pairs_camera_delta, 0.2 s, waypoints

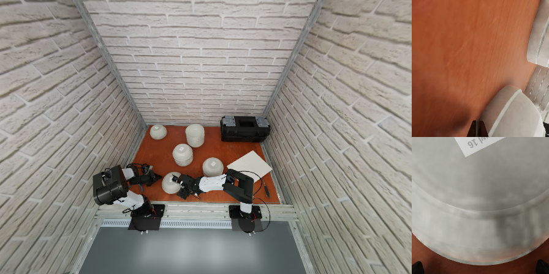R -160 352 821, -52 37 77, 37 -71 59, 93. L -335 297 866, 70 13 70, 49 -80 -34, 1. Camera 877, 1 -64 -77

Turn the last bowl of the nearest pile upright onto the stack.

R: position x=-10 y=+0 z=+6 rotation rx=-0.1 ry=-0.3 rz=+0.2 | L: position x=+8 y=+8 z=-2 rotation rx=-1.6 ry=+0.7 rz=-1.2 grip=+1
